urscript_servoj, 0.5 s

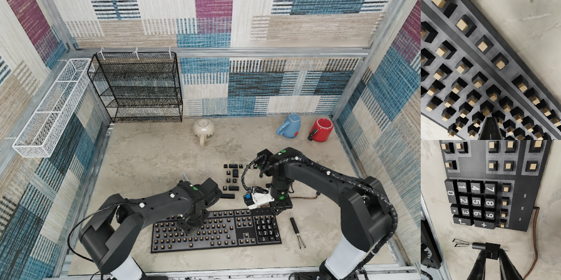R joints 29 99 71 -74 -4 -63, 216 -166 82, -23 -3 -97, 97 4 -23, 15. L joints -45 94 54 -51 0 -93, 182 120 29, -3 2 -100, 74 -68 -3, 0. Camera -117 55 899, 63 0 -78, -2 -100 -2
servoj([0.5147, 1.7222, 1.2452, -1.2988, -0.0751, -1.1033]) # right
rq_move(215) # right
servoj([-0.7937, 1.6411, 0.9424, -0.8959, -0.0061, -1.6218]) # left
rq_move(255) # left

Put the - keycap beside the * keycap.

servoj([0.3465, 2.0976, 1.7878, -1.3361, -0.0148, -1.2031]) # right
rq_move(255) # right
servoj([-0.7972, 1.6729, 0.9059, -0.8032, -0.0076, -1.6182]) # left
